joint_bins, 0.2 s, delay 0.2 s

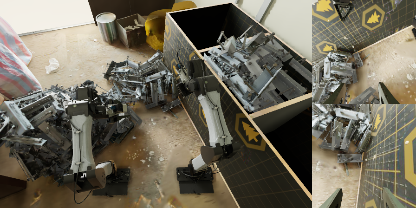R joints 12 87 110 -73 5 -22, 358 -170 344, 64 5 -77, 42 -86 29, 58. L joints 10 68 82 -85 64 98, 217 117 339, 30 -86 -41, -90 -11 -42, 47. Camera -166 0 964, 56 -2 -83, -2 -100 1

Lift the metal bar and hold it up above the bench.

127 133 115 131 124 125 146 128 128 128 128 128 128 129
